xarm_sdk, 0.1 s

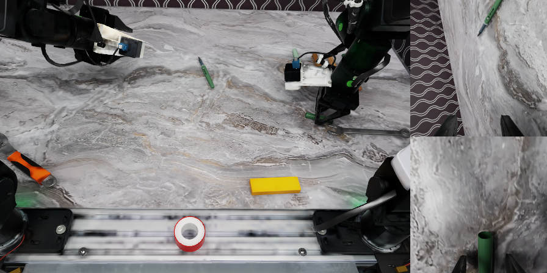R 260 -271 20, 3 17 -99, 95 -30 -2, 37. L 366 154 121, 63 -54 -56, -54 22 -81, 43. Camera -195 -3 489, 64 -3 -77, -1 -100 3
right.set_servo_cartesian([259.9, -271.2, 20.4, -178.7, -9.8, 72.1])
right.set_gripper_position(339)
left.set_servo_cartesian([366.3, 154.3, 120.7, -124.7, -9.0, -124.7])
left.set_gripper_position(392)

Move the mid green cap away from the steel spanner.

right.set_servo_cartesian([263.3, -274.6, 8.1, -179.7, -9.3, 72.7])
right.set_gripper_position(98)
left.set_servo_cartesian([366.1, 154.3, 120.5, -124.7, -9.0, -124.7])
left.set_gripper_position(399)
